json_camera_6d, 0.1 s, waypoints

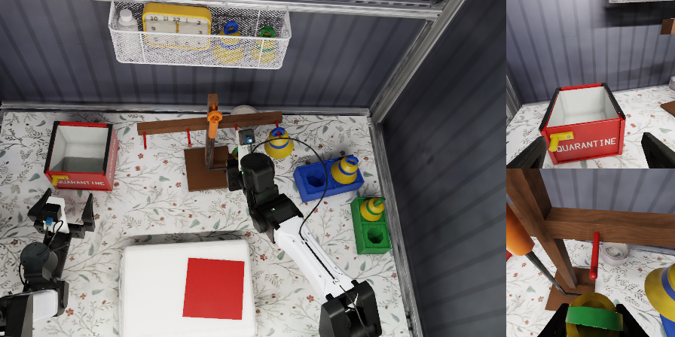R -31 -29 1102, -28 -54 79, 96 -18 21, 45. L -435 68 1075, 8 -90 44, 98 15 14, 92. Camera 1205, 12 -42 -90
{"right": {"position": [-0.031, -0.029, 1.102], "rotation": [-0.031, -0.819, -0.574, 0.960, -0.183, 0.210], "gripper": 0.045}, "left": {"position": [-0.435, 0.068, 1.075], "rotation": [0.190, -0.416, -0.890, 0.979, 0.151, 0.138], "gripper": 0.092}}

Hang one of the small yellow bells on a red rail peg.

{"right": {"position": [-0.033, -0.036, 1.092], "rotation": [-0.024, -0.804, -0.595, 0.958, -0.189, 0.217], "gripper": 0.000}, "left": {"position": [-0.435, 0.068, 1.075], "rotation": [0.190, -0.415, -0.890, 0.979, 0.152, 0.138], "gripper": 0.092}}
